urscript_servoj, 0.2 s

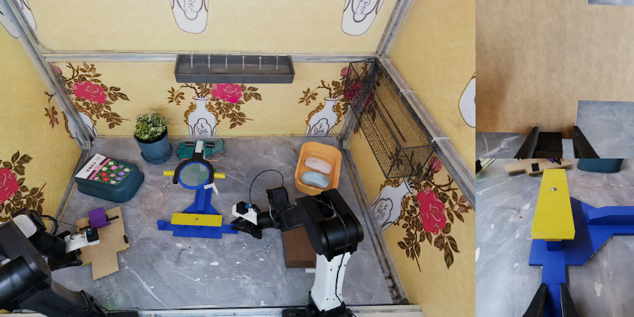R joints 16 110 41 14 -58 -50, 295 -73 35, 6 89 -45, 100 -6 0, 14. L joints 41 92 47 -49 11 108, 192 430 30, 8 -19 -98, -92 -40 1, 34. Camera -133 -62 902, 64 -2 -76, -2 -100 1
servoj([0.2791, 1.9202, 0.7137, 0.2357, -1.0134, -0.8786]) # right
rq_move(217) # right
servoj([0.7169, 1.6029, 0.8201, -0.8589, 0.1862, 1.8810]) # left
rq_move(162) # left

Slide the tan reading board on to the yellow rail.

rq_move(240) # right
servoj([0.7626, 1.6563, 0.8507, -0.8832, 0.2678, 1.9880]) # left
rq_move(161) # left
